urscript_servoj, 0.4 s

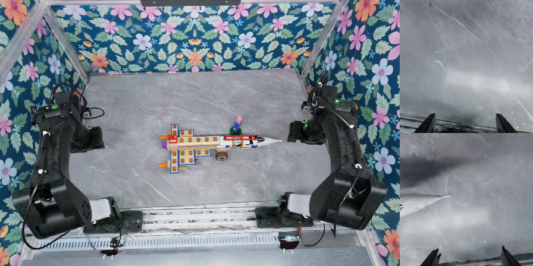R joints -16 72 66 -72 -3 -6, 234 -361 176, 18 -1 -98, -16 -99 -2, 61. L joints 15 73 66 -74 2 5, 224 365 173, 14 3 -99, 17 -98 -1, 56. Camera -148 10 877, 51 -2 -86, -3 -100 1
servoj([-0.2835, 1.2554, 1.1510, -1.2540, -0.0578, -0.0967]) # right
rq_move(94) # right
servoj([0.2700, 1.2690, 1.1512, -1.2853, 0.0292, 0.0958]) # left
rq_move(108) # left

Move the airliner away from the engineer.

halt
